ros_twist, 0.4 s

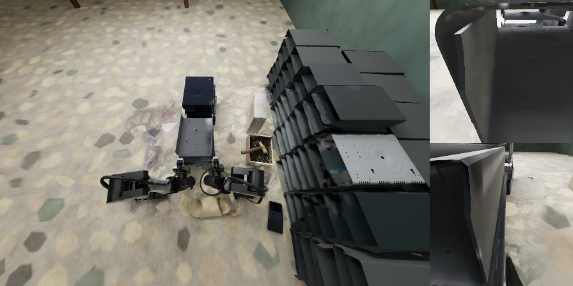R 209 -95 67, 98 7 -19, 7 -100 1, 6. L 204 110 66, 98 1 -20, 0 -100 -1, 6. Camera -25 -86 853, 41 -1 -91, -2 -100 1

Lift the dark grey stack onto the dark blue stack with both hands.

right_twist: {linear: {x: 0.001, y: 0.001, z: 0.001}, angular: {x: 0.01, y: -0.01, z: 0.00}}
right_gripper: {position: 0.000}
left_twist: {linear: {x: 0.002, y: 0.001, z: 0.000}, angular: {x: -0.01, y: 0.01, z: -0.01}}
left_gripper: {position: 0.000}
